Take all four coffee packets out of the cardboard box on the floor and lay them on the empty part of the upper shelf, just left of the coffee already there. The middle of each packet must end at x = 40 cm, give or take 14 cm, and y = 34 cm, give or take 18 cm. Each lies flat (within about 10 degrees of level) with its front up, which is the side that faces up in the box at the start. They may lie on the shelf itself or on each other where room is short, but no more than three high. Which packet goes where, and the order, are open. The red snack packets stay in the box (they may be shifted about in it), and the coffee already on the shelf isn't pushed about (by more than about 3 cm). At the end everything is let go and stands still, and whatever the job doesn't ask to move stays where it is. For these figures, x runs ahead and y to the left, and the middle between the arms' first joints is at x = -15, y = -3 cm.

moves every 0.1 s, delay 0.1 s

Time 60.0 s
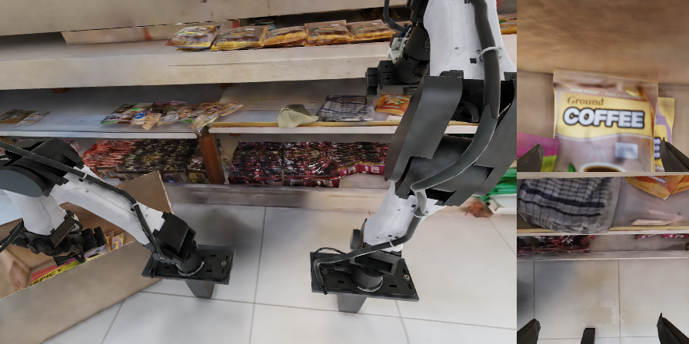C541 R576560382507588547599500485092 L346661359470582548585500552091

L501512502
L502516502
L503513502
L503511503
L501509503
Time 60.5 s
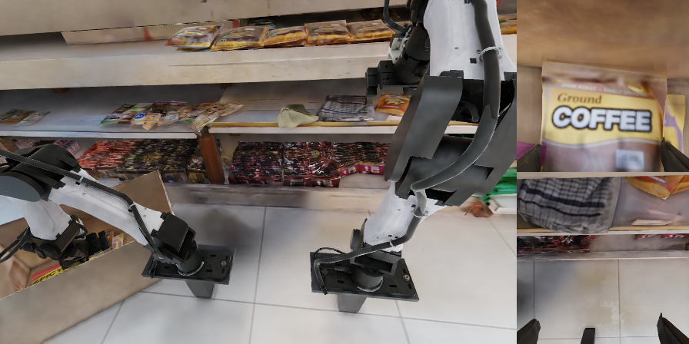C541 R576560382507588547599500485092 L347667359470583548585500552091

L502510503
L503509503
L504509503
L504509503
L504510502
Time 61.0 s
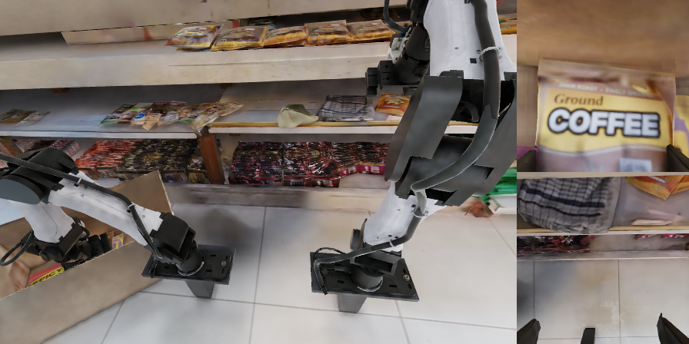C541 R576560382507588547599500485092 L346670359469582548585501552091

L505510502
L505508502
L505507502
L504505502
L504505501
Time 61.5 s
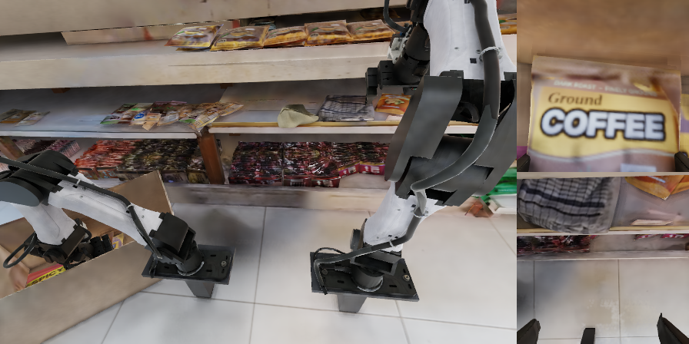C541 R576560382507588547599500485092 L346672359469582549585501552091

L504504501
L504504502
L504504502
L504504502
L504504501
L504503501
L504503501
L503503501
L503502501
L503502501
L503501501
L502501501
L502501501
L502501500
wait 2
L501500500500501499494
L502500500500501499494
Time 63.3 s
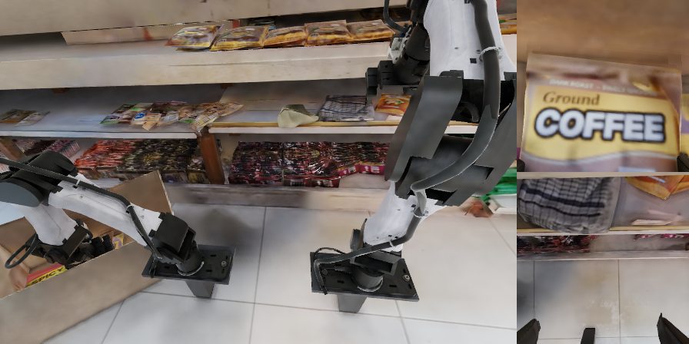C541 R576560382507588547599500485092 L347673360470582549585500552090

L500500500499501500488
L499499499499501501488
L499499499499500501488
L499499499499500500488
L500499499499500500488
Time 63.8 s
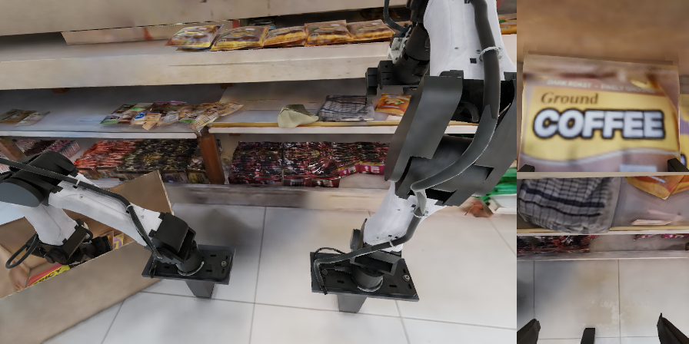C541 R576560382507588547599500485092 L347673360470582549585500552075

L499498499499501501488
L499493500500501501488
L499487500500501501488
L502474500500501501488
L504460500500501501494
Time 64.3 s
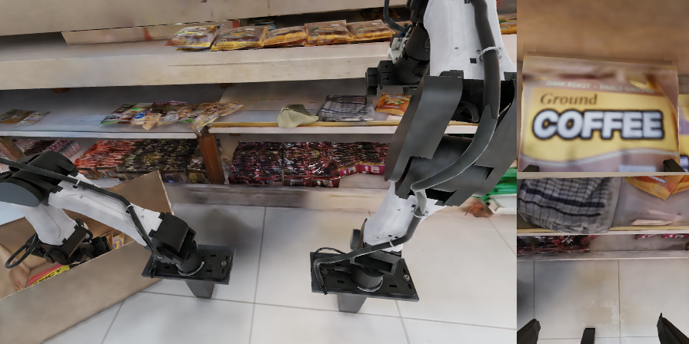C541 R576560382507588547599500485092 L348672360471582549585499552070

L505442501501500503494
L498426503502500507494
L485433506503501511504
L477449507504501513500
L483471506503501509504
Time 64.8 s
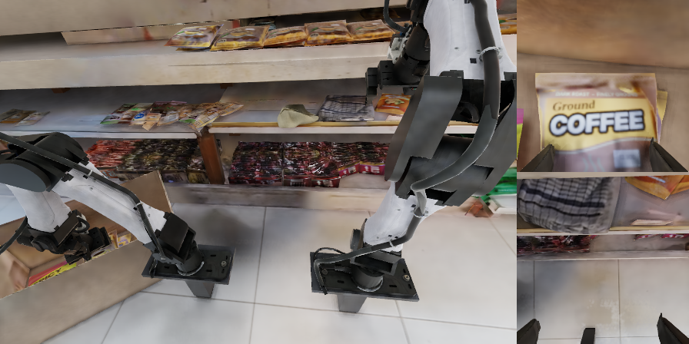C541 R576560382507588547599500485092 L354659358475585546585496552069

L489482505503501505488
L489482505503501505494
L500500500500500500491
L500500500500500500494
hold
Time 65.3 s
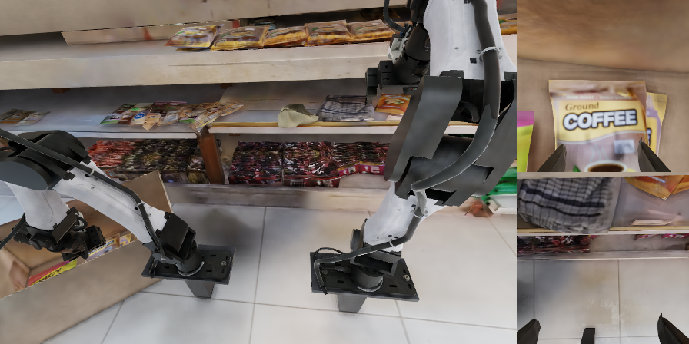C541 R576560382507588547599500485092 L354657358475585546585497552053

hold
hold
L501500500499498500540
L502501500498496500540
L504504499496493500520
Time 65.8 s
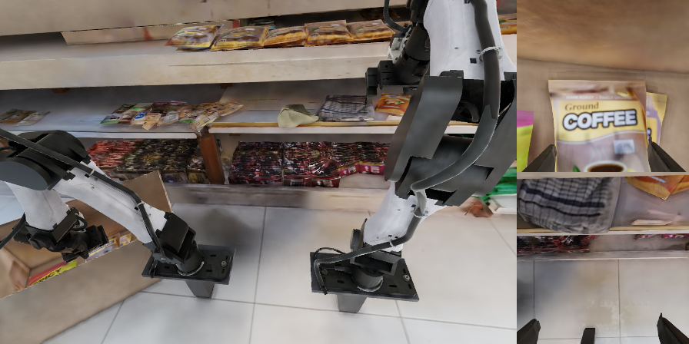C541 R576560382507588547599500485092 L354658358475585546585497552080

L502504498494490500500
L499501497495491501500
L496500496497492501500
L494500496498494502500
L495499497499495502500
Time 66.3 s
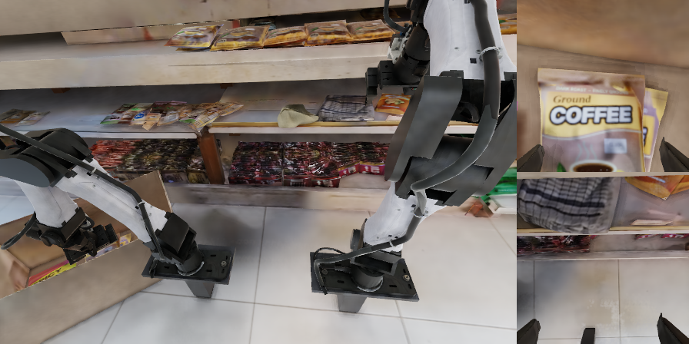C541 R576560382507588547599500485092 L357661358474588540582499557091

L496499498499497502500
L498499498
L497499499
L497499499
L497499499
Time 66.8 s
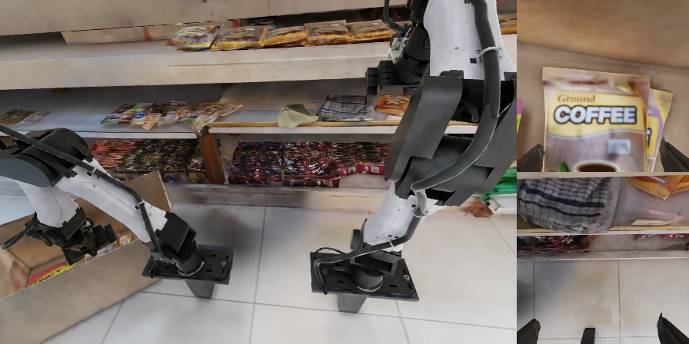C541 R576560382507588547599500485092 L356661358472588539581500559091

L499499499
hold
hold
L498498500
L498498500
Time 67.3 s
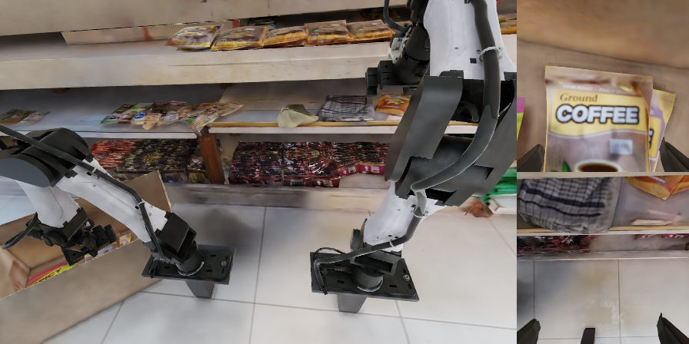C541 R576560382507588547599500485092 L356661358471588538580500560091

L498498500
L498498500
L497498501
L495499501
L495499501
L495500501
L495507501
L495513501
L498514501
L503521500500499497500
L504523500500499496500
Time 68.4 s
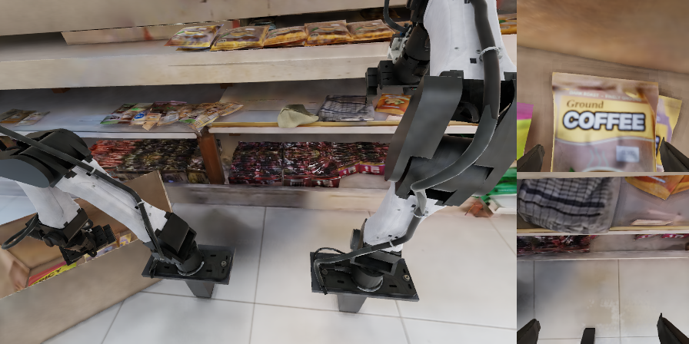C541 R576560382507588547599500485092 L354661358468586539580503560091

L505524499500500496500
L506522499500500496500
L504519500500500497500
L505519500500500497500
L506521499499500496500
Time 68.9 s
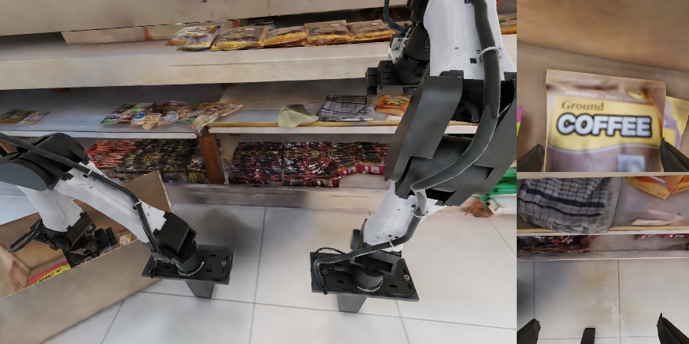C541 R576560382507588547599500485092 L354665358468586539580503560091

L507520499499500496500
L506518499500500496500
L505516499
L505515500500500497500
L505514500500500497500
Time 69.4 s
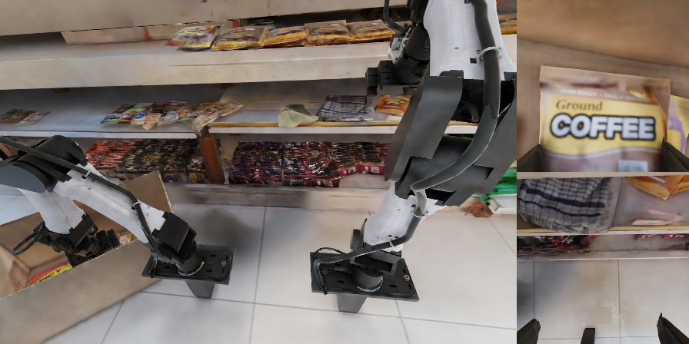C541 R576560382507588547599500485092 L354667358468587538580503560091

L505513499500500497500
L506513499500500496500
L506513499500500496500
L505510500500500497500
L501505500
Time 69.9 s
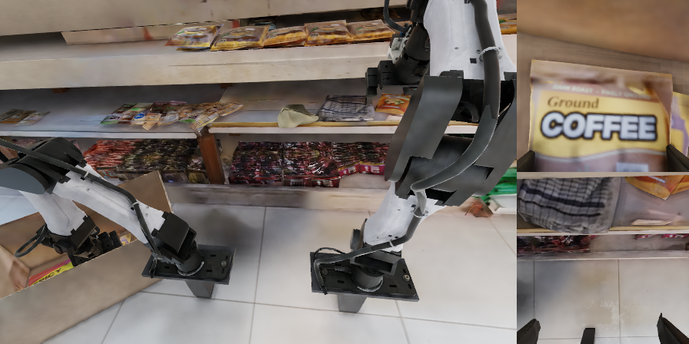C541 R576560382507588547599500485092 L355670358470587538580501560091

hold
L498500501
L497499501
L498499501
hold
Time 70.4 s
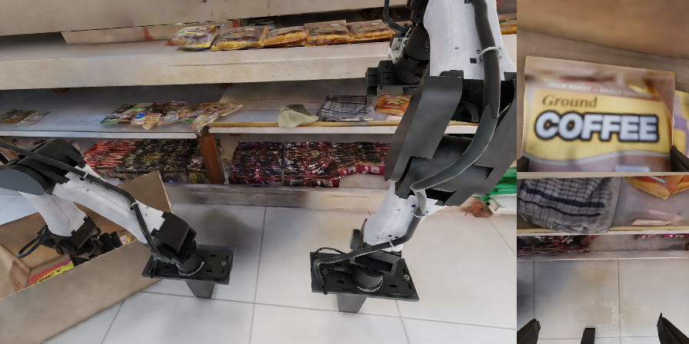C541 R576560382507588547599500485092 L355671358470588538580501560091

hold
hold
L501500500500500500494
L500500500500500500494
L501501500500500500488
L501501500500500500488
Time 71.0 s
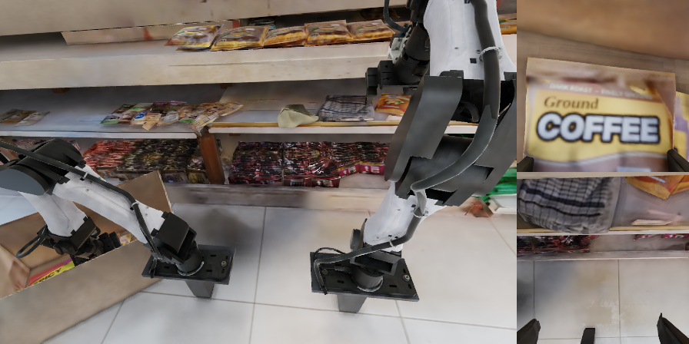C541 R576560382507588547599500485092 L355671358470587538580501561083

L500501500500500500488
L501501500500500500488
L501501500500501500488
L501501500500501500488
L501501500500501500488
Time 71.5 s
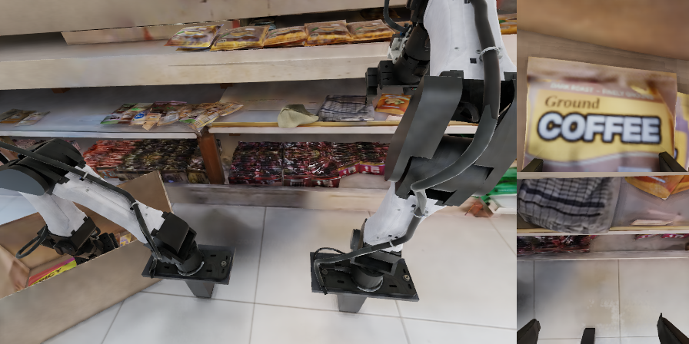C541 R576560382507588547599500485092 L355671358470587538579501561072

L501500500500501500494
L501494500500501500494
L501487500500500500494
L500478500500500500504
L499469500
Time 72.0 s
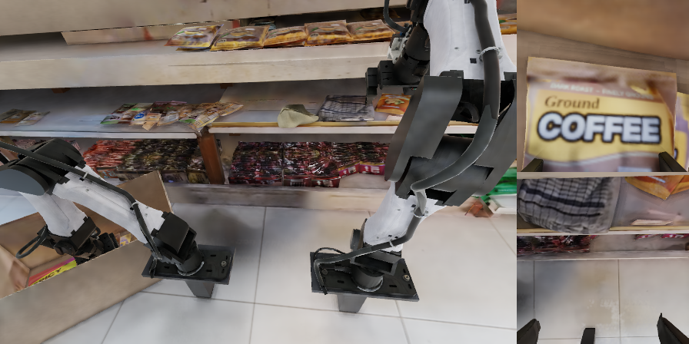C541 R576560382507588547599500485092 L356671358471588538580500561072

L497458501
L493449502501500505500
L493444503501500507500
L497444503501500506500
L499459502501500505500
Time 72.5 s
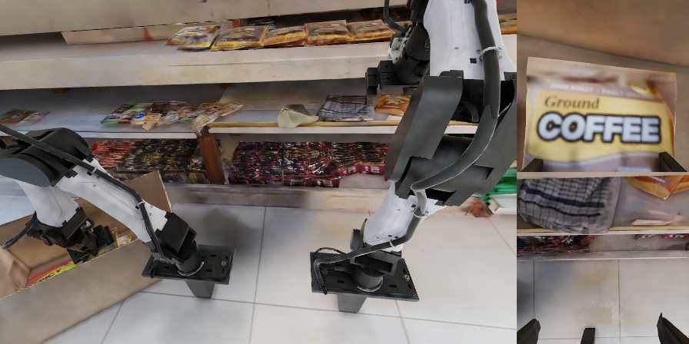C541 R576560382507588547599500485092 L357659358474589538580498561072

L499473502500500504500
L500484502500500503500
L502487501
L500486501500500503500
L500486501500500503500
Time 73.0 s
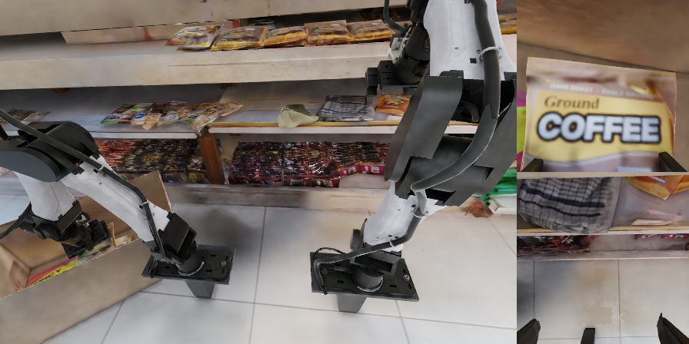C541 R576560382507588547599500485092 L357654358473588538580499560072

L498487501500500503500
L498491500
L500497499
hold
hold
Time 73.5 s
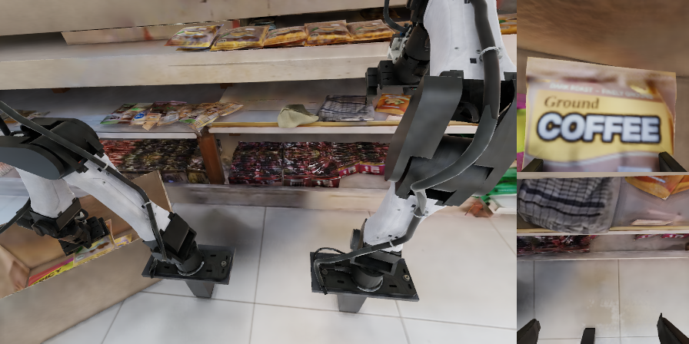C541 R576560382507588547599500485092 L357651358470587539580501560072

hold
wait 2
L502495500501500500507
L504490501502501500500
L509477503503502500500
L511466506505504501500
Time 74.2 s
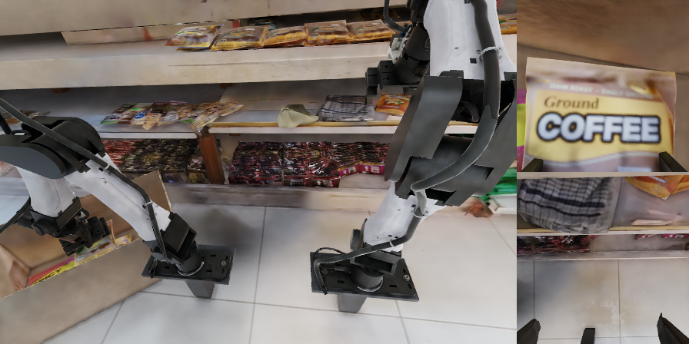C541 R576560382507588547599500485092 L359649358472588538580500560072

L514454512508506503500
L515448517511507504500
L517445522512508504500
L517445525513509503500
L516446528513509503500
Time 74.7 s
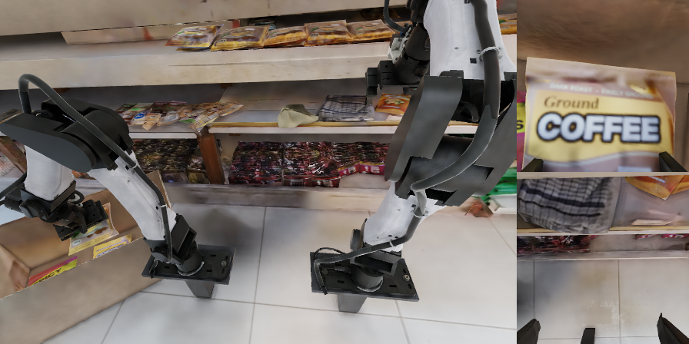C541 R576560382507588547599500485092 L366630361472584546582497557072

L513444530514509504500
L508439532515508506500
L505434533515507507500
L504431533515506507500
L506431533515506506500
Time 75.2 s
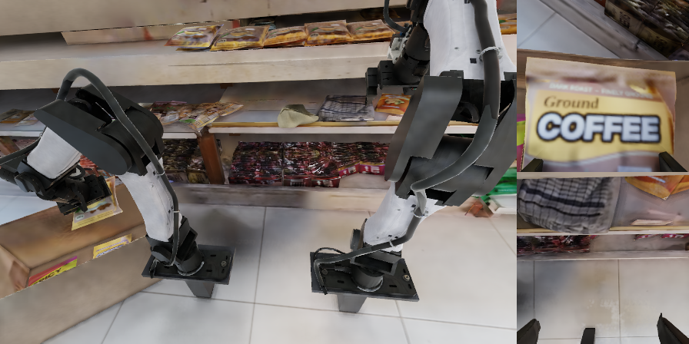C541 R576560382507588547599500485092 L374611370475577558587492548072

L507432533515506505500
L508432533515506505500
L509432532515506504500
L510432531515507504500
L511432531515507504500
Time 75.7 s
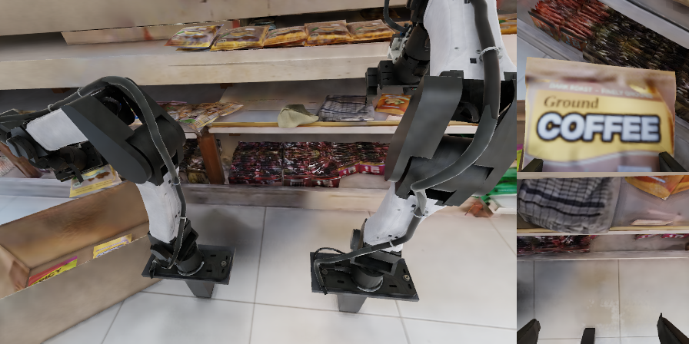C541 R576560382507588547599500485092 L380588381475567570591491541072

L513431530515507504500
L514431530515507504500
L515430529515507504500
L516431529514507504500
L518432529514507503500
